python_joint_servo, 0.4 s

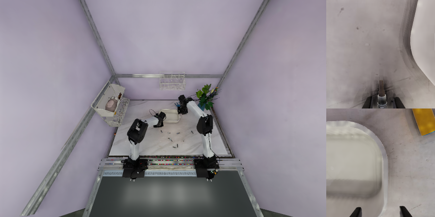R joints 21 131 125 -71 -1 22, 462 -124 114, 18 9 -98, -2 -100 -9, 41. L joints -31 114 72 -33 -13 -39, 370 120 14, 33 5 -94, 16 -99 0, 24. Camera -127 70 919, 63 0 -77, 0 -100 0
right.servo_j([0.370, 2.283, 2.174, -1.247, -0.022, 0.392])
right.gripper.move(0.041)
left.servo_j([-0.535, 1.983, 1.259, -0.581, -0.229, -0.675])
left.gripper.move(0.024)

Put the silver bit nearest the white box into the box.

right.servo_j([0.368, 2.271, 2.150, -1.236, -0.022, 0.385])
right.gripper.move(0.040)
left.servo_j([-0.536, 1.987, 1.255, -0.577, -0.231, -0.679])
left.gripper.move(0.020)
